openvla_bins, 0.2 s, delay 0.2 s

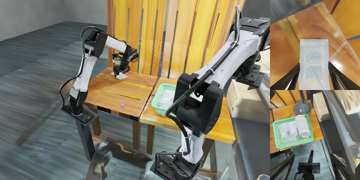R 371 -27 606, 30 47 83, 80 34 -49, 92. L -116 -118 1211, -33 48 81, 77 -36 53, 68. Camera 641, 0 -82 -58

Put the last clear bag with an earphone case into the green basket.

128 128 128 128 128 128 255 159 127 95 129 175 161 142
